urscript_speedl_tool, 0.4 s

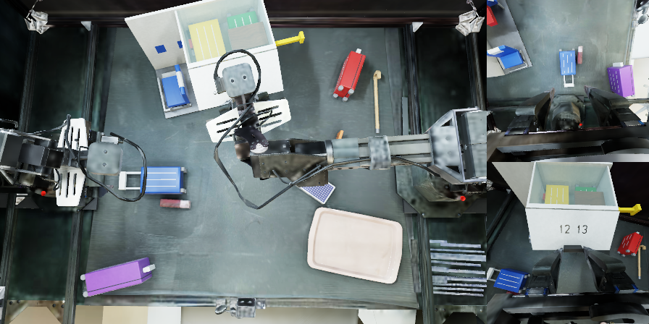R -11 661 241, -15 69 71, 96 -6 26, 41. L -277 662 99, 30 95 0, 0 0 -100, 62. Camera 867, -1 99 17, 100 1 0

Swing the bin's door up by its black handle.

speedl(in_tool([0.111, 0.003, -0.062, 0.02, -0.36, 0.02]), a=5) # right
rq_move(116) # right
speedl(in_tool([0.000, 0.000, 0.000, 0.00, 0.00, 0.00]), a=5) # left
rq_move(2) # left
